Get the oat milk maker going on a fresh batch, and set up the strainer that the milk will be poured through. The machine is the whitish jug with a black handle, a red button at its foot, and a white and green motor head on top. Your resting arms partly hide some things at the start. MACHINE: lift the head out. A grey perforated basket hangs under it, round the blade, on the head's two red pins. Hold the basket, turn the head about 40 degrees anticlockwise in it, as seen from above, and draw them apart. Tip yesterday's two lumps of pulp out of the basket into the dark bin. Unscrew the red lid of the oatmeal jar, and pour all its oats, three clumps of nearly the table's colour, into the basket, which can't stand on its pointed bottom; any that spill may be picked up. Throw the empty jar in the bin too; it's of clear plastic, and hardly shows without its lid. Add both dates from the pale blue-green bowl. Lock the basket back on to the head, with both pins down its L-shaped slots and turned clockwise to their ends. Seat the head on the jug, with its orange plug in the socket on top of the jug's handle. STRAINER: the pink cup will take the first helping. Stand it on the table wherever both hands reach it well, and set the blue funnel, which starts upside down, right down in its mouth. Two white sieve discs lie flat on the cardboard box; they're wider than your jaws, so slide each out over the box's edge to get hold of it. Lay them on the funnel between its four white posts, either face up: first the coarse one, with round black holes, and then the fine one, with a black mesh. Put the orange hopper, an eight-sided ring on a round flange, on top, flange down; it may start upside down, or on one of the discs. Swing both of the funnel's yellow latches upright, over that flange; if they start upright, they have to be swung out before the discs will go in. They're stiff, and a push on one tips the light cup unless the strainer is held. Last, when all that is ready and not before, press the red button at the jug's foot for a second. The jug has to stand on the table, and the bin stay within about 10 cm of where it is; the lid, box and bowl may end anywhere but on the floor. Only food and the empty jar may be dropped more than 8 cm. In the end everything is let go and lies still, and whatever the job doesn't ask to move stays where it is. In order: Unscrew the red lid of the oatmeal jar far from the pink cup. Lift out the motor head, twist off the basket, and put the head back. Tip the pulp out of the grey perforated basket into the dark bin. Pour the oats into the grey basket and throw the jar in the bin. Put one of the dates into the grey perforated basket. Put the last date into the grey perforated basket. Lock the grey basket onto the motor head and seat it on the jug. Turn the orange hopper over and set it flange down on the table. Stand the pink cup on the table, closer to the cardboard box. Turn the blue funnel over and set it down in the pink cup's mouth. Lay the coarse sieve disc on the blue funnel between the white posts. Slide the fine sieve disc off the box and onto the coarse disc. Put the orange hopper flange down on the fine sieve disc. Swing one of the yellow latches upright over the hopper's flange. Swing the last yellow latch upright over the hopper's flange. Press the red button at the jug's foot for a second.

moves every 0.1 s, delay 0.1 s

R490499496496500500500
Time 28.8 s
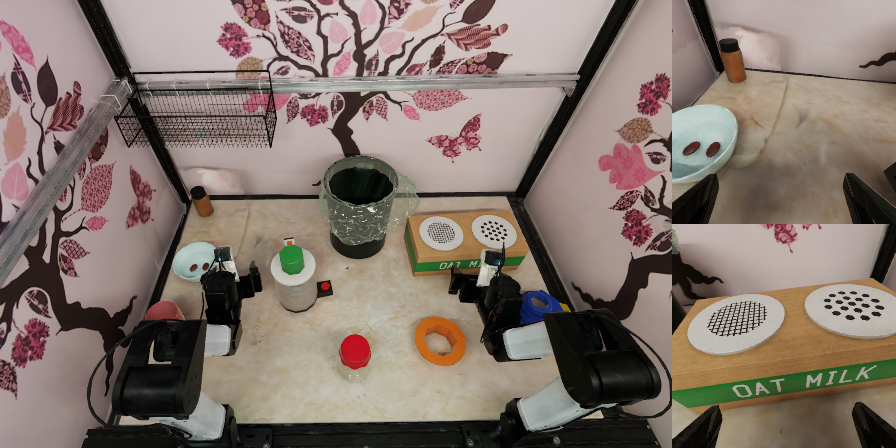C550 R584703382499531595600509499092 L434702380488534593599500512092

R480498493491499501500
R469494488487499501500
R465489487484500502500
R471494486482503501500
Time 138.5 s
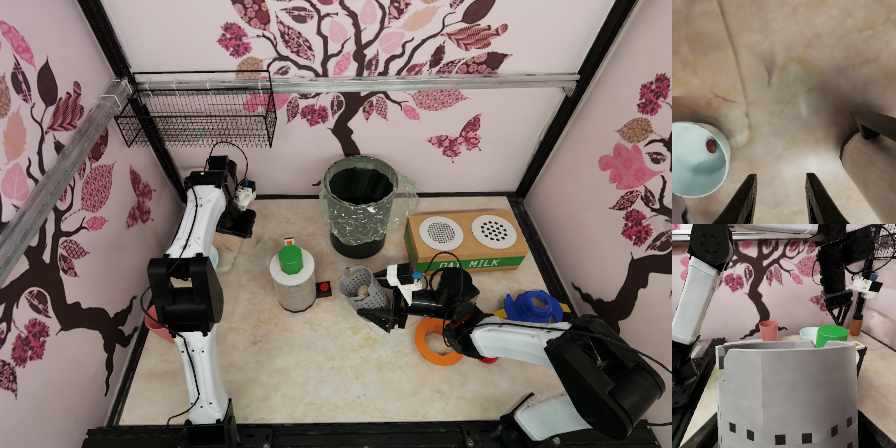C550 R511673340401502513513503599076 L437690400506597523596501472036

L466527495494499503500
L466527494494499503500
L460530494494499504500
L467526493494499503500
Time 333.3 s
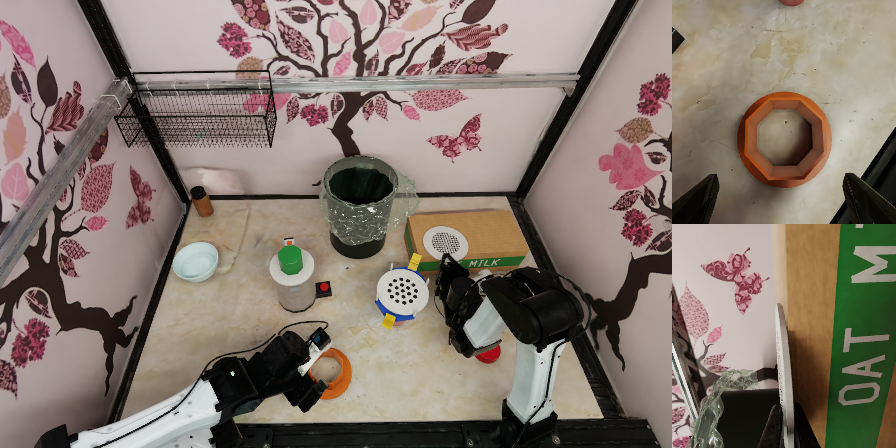C550 R577699391508506599497600494005 L487709316546582535563499422091

R501502498 L517522512502498497500
L518517513503499496500
L518513515504499495500
R500494496 L515511514504499496500
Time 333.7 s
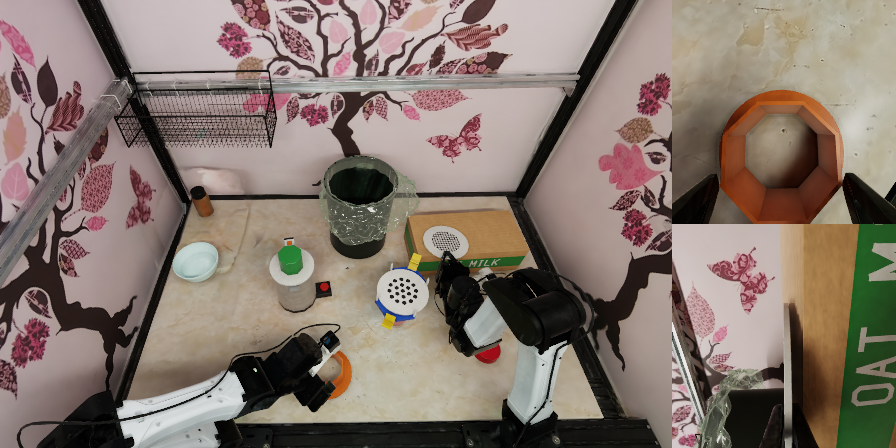C550 R577698391508506600497600495004 L490718318543584534563499422091

R500488494 L511509511503499496500
R499477491499497500497 L508504507503499497500
R498468488500495500497 L504502504502499498500
R495462487501489500497 L501502502
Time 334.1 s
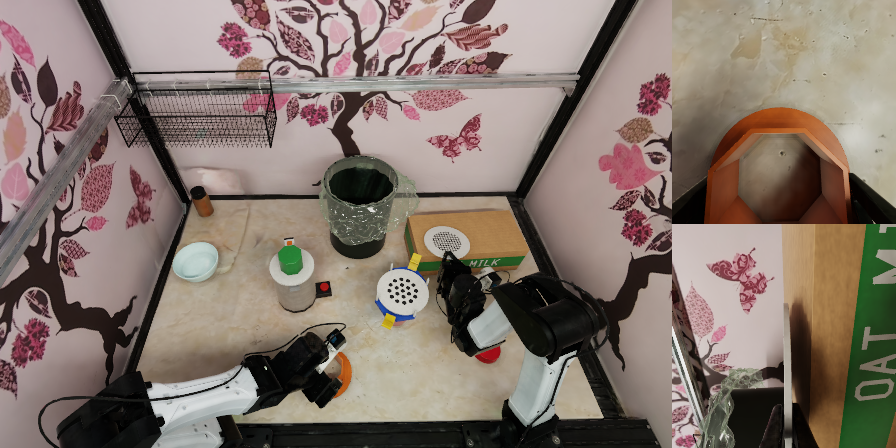C550 R577695390507508599498600492004 L494721321546582535563499422091

R494465487501486499497 L498503502
R491472486499481498497 L497503501
R485476485497476498497 L497504500
R480477482497472498497 L497504499
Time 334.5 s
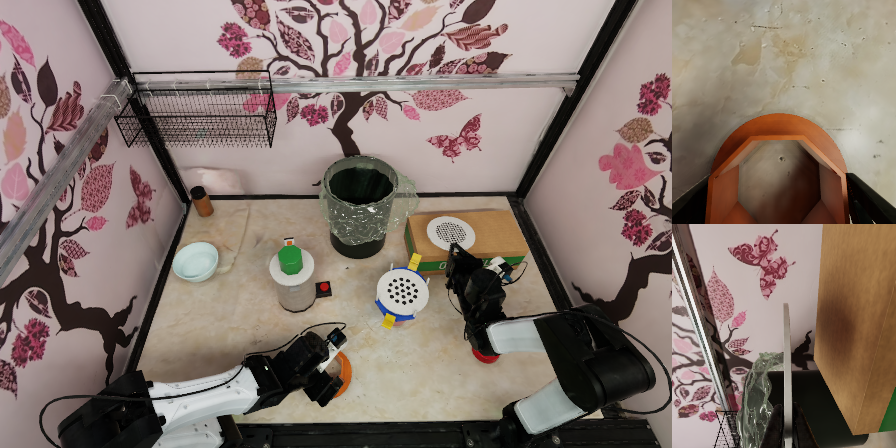C550 R577682387495505600498600495004 L495720321547581536563499422091

R476477479497470498497 L497503500
R471479476497469497497 L498502500
R469479475498469497497
R468478473499469498497
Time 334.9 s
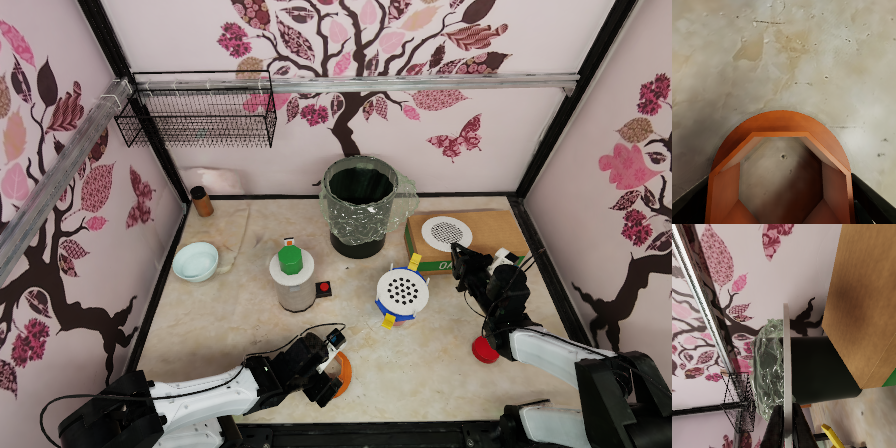C550 R573675381470509595501600491004 L494721321546581536563499423091

R469476472500469498497
R469477468501469498497
R469478465501469498497
R470482463501469498497
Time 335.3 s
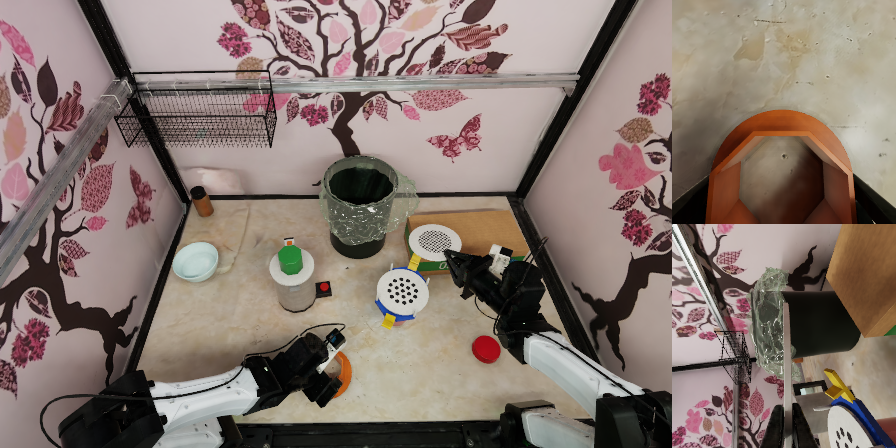C550 R565672374446513583505599488004 L494721321546581536564499423091

R471485461501469498497
R474490463501471498497
R477493466501474498497
R482493473502479499497
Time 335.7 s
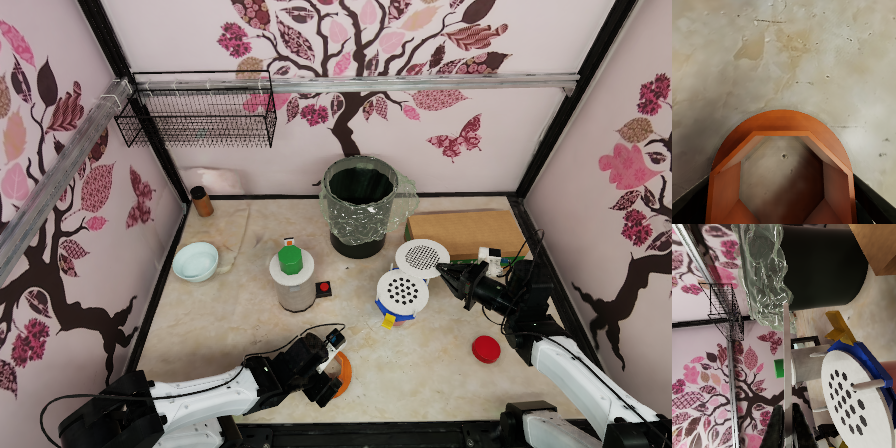C550 R557671364426517565510598486004 L494721321546581536564499423091

R486493479504484499497
R489493484505487500497
R490492488506490500497
R491493490506491500497
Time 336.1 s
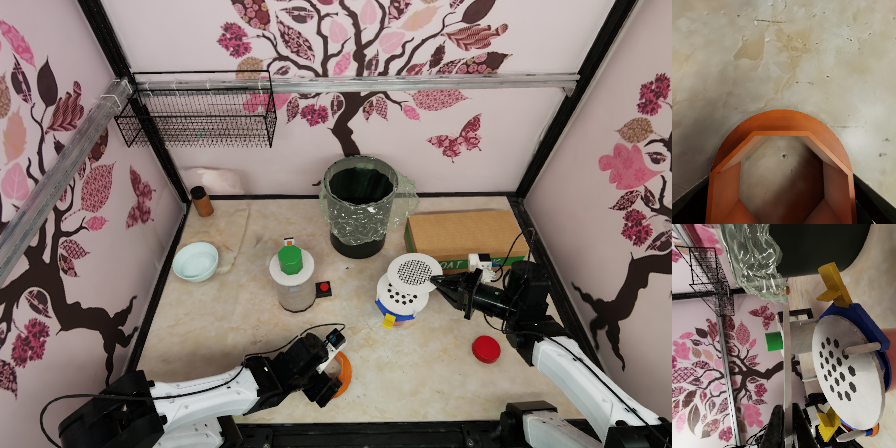C550 R553674358417520552513598484004 L494721321546581536564499423091

R493494492505493500497
R494497493504494501497
R494499494504494501497
R494502494503495501497
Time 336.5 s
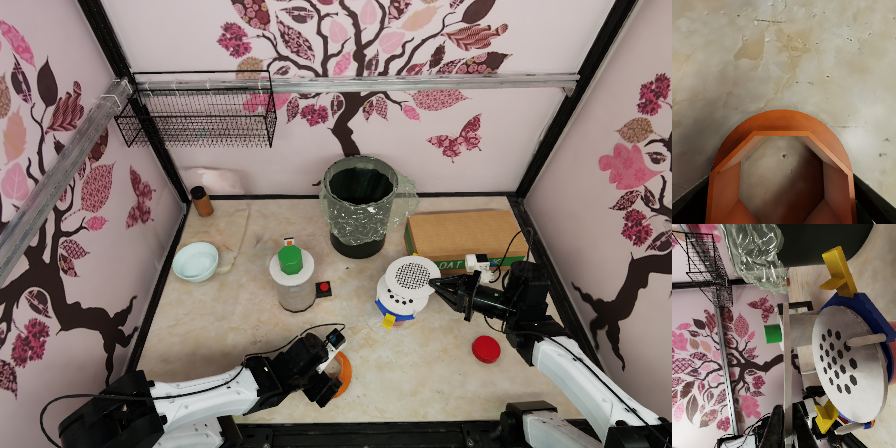C550 R552674356415519549514598486004 L494721321546581536564499423091

R494502495503495500497
R495499497504496500497
R495496498505496501497
R496495498504497501497
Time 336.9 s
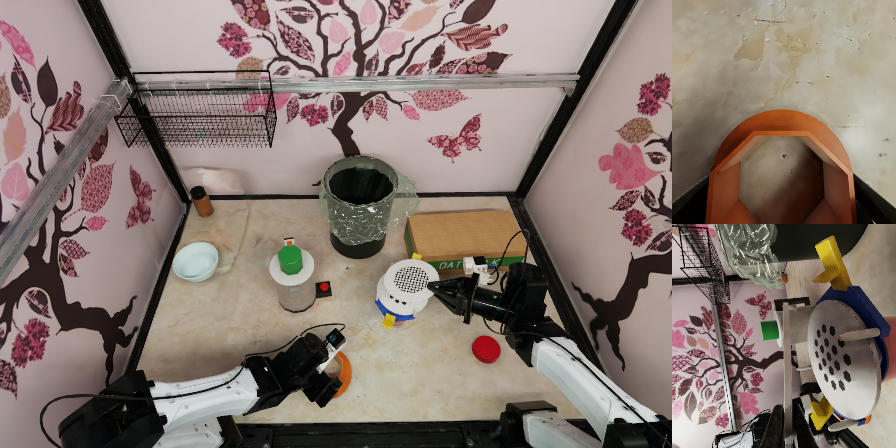C550 R551675355414520547515598486004 L494721321546581536564499423091

R496495499504497501497
R496495499504497501497
R496496499504498501497
R497497499503498501497
